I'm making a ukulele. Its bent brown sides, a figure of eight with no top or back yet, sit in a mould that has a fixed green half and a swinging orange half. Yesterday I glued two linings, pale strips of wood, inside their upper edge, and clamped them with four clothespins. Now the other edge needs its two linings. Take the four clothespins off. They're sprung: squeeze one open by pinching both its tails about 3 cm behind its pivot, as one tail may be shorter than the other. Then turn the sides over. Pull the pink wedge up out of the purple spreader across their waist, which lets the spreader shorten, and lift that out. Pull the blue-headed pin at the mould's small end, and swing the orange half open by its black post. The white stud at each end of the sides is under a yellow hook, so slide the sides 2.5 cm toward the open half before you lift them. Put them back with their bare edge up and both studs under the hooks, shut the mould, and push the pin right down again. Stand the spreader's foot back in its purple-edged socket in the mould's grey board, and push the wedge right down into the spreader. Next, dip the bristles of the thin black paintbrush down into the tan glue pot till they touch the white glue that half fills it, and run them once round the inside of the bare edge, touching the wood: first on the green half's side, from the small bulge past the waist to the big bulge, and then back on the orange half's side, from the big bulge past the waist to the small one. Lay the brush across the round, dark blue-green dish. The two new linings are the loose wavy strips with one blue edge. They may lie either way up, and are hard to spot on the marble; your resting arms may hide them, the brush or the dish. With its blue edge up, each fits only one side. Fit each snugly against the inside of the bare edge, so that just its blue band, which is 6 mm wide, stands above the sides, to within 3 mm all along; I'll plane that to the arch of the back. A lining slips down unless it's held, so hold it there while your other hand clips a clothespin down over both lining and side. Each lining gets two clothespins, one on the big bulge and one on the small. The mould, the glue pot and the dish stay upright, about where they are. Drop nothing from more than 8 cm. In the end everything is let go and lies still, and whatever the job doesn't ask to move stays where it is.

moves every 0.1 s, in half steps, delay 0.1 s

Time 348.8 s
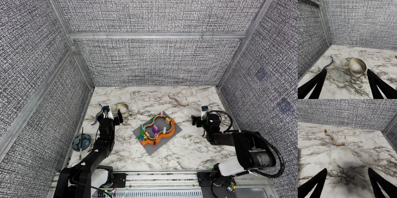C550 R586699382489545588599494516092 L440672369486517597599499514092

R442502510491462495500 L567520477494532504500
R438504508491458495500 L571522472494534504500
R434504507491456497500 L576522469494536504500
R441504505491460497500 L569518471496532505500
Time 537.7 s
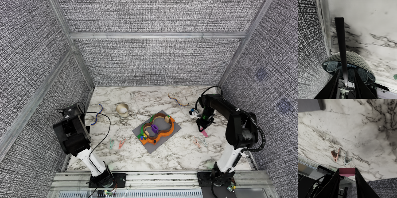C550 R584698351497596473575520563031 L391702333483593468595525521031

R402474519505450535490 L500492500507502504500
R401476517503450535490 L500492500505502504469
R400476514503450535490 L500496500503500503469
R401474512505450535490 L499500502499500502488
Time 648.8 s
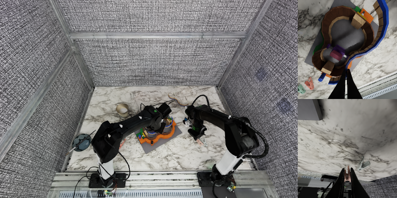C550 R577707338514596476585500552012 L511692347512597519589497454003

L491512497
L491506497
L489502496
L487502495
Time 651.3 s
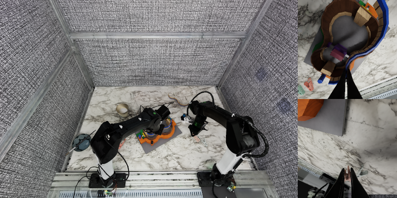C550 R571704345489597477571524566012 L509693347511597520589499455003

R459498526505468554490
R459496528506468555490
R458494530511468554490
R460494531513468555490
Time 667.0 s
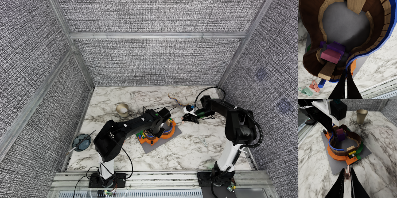C550 R555693367416554496496500600012 L508699345507599515581503441003

L492494497498496495498
L492494497498496495498
L492492497498496495498
L492494497
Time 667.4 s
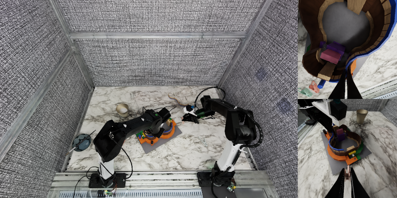C550 R555693367416554496496500600012 L508699345507599515581503442003

L492494497497496497498
L492494497
L492494497
L492494497496498499498
L492492497
L493492496
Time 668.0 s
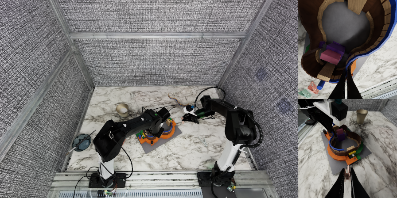C550 R555693367416554496496500600012 L508699345508599514582501442003

L493492496
L493492496
L493492496
L493492496
L493492496
L493492496
L493494496
L494494498
L496494499
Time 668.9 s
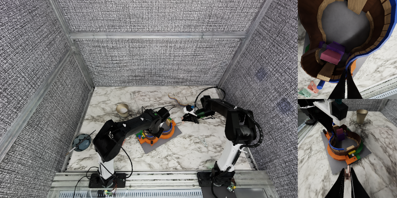C550 R555693367416554496496500600012 L508699345508599513582501442003

L498496499
L499496502
L501496503
L503496503
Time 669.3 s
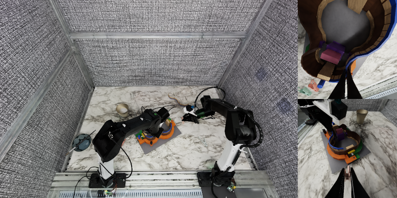C550 R555693367416554496496500600012 L507699344507599512582501442003

L504498506
L504498506
L504498506
L504498506
L505498504
L503498503502500501498
L502500501
L500500500501500503498
hold
hold
L500500500499500504498
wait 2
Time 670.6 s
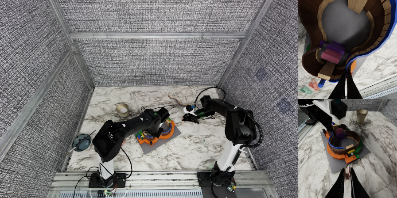C550 R555693367416554496496500600012 L507698344506599512582502443003

L501508498
L501510498499502504498
L501510498
L500510500
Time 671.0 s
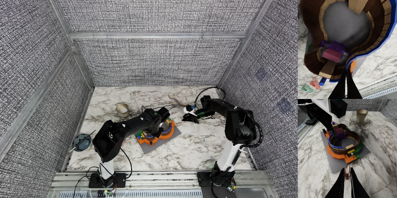C550 R555693367416554496496500600012 L507698344506599513582503442003

L500510500496500505498
L500508500
L501508498
L501506498
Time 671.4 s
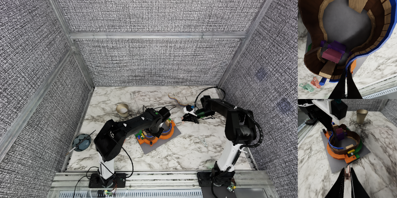C550 R555693367416554496496500600012 L507698344504599511582504442003

L500506500
L500506500497500501498
L500506500
L501506498497500503498
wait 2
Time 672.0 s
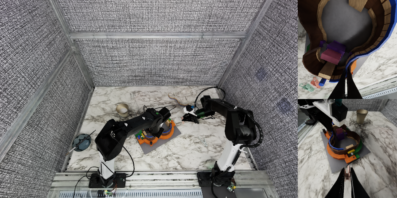C550 R555693367416554496496500600012 L507699344502599510582504442003

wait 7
L502496501
L504496499
L506496500
L508494501500502500498
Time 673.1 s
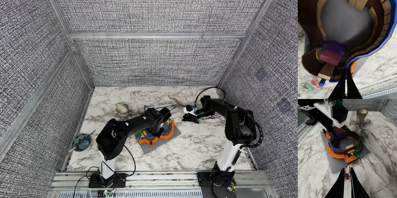C550 R555693367416554496496500600012 L507699344501600510582505442003

L506494500
L506494500
L507494498
L511492493503500499498
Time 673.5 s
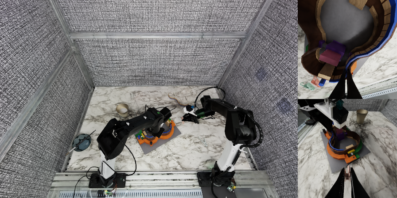C550 R555693367416554496496500600012 L507699344500600509581505442003

L511494493501498498498
L511494493501496498498
L513496494501494496498
L513498492501494496498
L513498492499494496498
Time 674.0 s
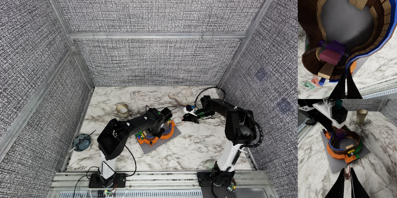C550 R555693367416554496496500600012 L507699344499599511582507443003

L513498494498496495498
L511498493498498493498
L511500493498498493498
L509500492498498493498
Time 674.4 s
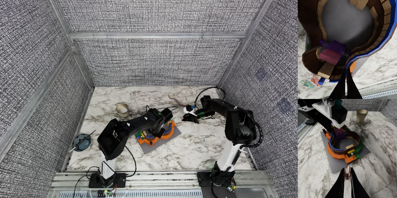C550 R555693367416554496496500600012 L507699344499599511583507444002

L509500492498498493498
L508500494498498493498
L508500494498498493498
L508500494498498493498
L506500494
L506500494
L506498496
L505496498
